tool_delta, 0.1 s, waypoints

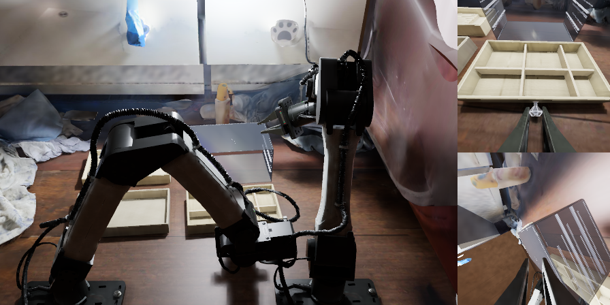R 92 633 1006, -82 50 27, 37 83 -43, 20. L 17 745 728, -6 57 82, 99 -4 10, 19. Camera 761, 0 58 81, 100 0 0

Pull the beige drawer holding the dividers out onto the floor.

R494515499493501505501 L498498491503502505521
